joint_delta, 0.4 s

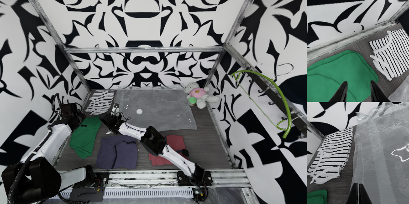R joints 62 156 134 -11 40 48, 428 241 72, 87 26 -42, 8 -91 -40, 1. L joints 14 75 51 -25 -18 -44, 330 442 148, 52 45 -72, 82 -49 29, 35. Camera -54 -57 801, 63 -1 -78, -1 -100 0

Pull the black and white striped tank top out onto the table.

R503511506488519495499 L500500499502501500501
